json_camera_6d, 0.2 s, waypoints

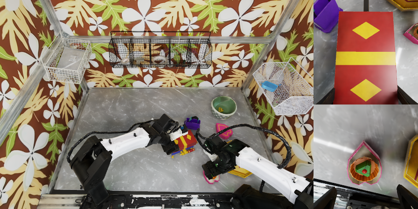R 277 319 794, 1 63 77, 94 -28 22, 89. L 89 197 846, 54 38 75, 34 72 -61, 73. Camera 888, 0 -63 -78
{"right": {"position": [0.277, 0.319, 0.794], "rotation": [-0.352, -0.724, 0.594, 0.936, -0.276, 0.218], "gripper": 0.089}, "left": {"position": [0.089, 0.197, 0.846], "rotation": [0.767, -0.586, -0.261, 0.342, 0.718, -0.606], "gripper": 0.073}}

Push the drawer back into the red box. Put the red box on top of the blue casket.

{"right": {"position": [0.277, 0.319, 0.794], "rotation": [-0.352, -0.724, 0.593, 0.936, -0.276, 0.218], "gripper": 0.090}, "left": {"position": [0.087, 0.201, 0.856], "rotation": [0.774, -0.589, -0.231, 0.366, 0.714, -0.596], "gripper": 0.062}}
